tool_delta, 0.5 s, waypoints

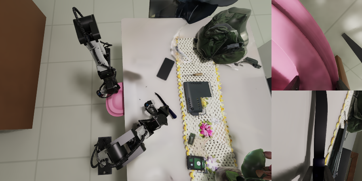R 199 874 112, 60 49 63, 33 -87 37, 17. L -157 949 251, 7 98 -18, -68 18 71, 51. Camera 897, 0 97 25, 100 0 0

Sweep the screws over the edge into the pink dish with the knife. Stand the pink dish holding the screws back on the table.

R517465454502491501483 L500500500500500500462
